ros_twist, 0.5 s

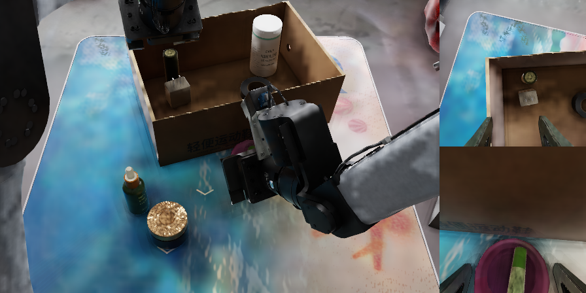R 327 -32 21, 71 31 -63, 40 -92 1, 90. L 454 117 149, 47 18 -86, 29 -96 -5, 51. Camera -81 21 554, 63 0 -78, 1 -100 0

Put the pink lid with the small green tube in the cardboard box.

right_twist: {linear: {x: -0.001, y: 0.000, z: 0.000}, angular: {x: 0.00, y: 0.01, z: 0.00}}
right_gripper: {position: 0.053}
left_twist: {linear: {x: 0.000, y: 0.000, z: 0.000}, angular: {x: 0.00, y: 0.00, z: 0.00}}
left_gripper: {position: 0.077}
